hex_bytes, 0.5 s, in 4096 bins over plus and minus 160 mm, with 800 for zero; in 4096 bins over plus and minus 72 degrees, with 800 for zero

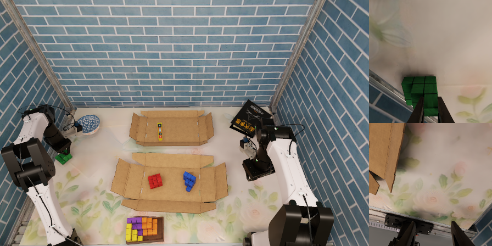R 257 726 353, -1 100 -1, 94 1 35, 44. L -538 842 528, 1 100 -2, 82 -2 -58, 17. Camera 895, 0 77 64, 100 0 0

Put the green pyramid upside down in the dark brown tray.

A7C241493955A568AA932986C7B4727028D27E5DE2
